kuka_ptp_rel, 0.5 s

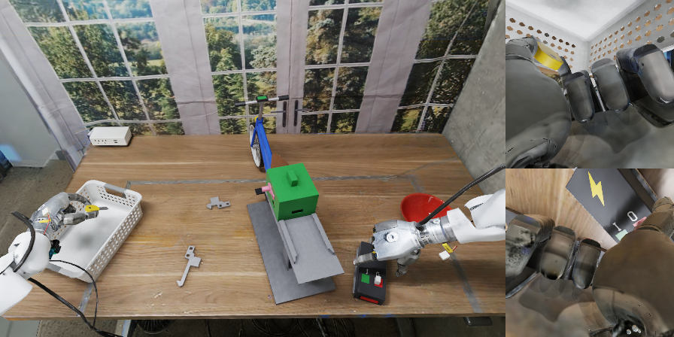R joints 39 -71 -124 -89 -73 43 -33, 457 -276 74, 20 -6 -98, -25 -97 0, 93, tips -51 -114 238, -50 -225 238, -11 -149 138, 9 -149 135, 27 -154 126. L joints 74 70 2 -91 -15 15 12, 576 541 101, 46 -33 -82, 60 80 1, 28, tips -52 149 232, -52 186 233, -27 152 133, -6 155 129, 17 164 122. Camera 30 38 850, 70 4 -71, 5 -100 0

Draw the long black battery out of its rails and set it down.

R: PTP_REL {A1 -9.80, A2 -2.44, A3 13.88, A4 -0.83, A5 -2.63, A6 4.57, A7 1.79}
R: GRIP(95.0)
L: PTP_REL {A1 0.10, A2 0.08, A3 -0.14, A4 0.01, A5 -0.12, A6 0.05, A7 -0.10}
L: GRIP(0.0)
